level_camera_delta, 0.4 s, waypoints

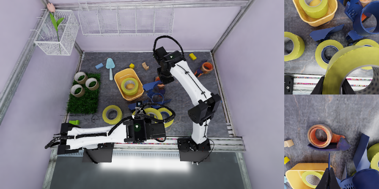R 115 672 370, 2 99 16, 35 14 -93, 3. L -24 653 120, 1 88 47, 100 -2 3, 28. Camera 851, -3 93 38, 100 3 0

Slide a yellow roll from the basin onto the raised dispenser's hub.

R500500500500500500497 L513477503509496494472
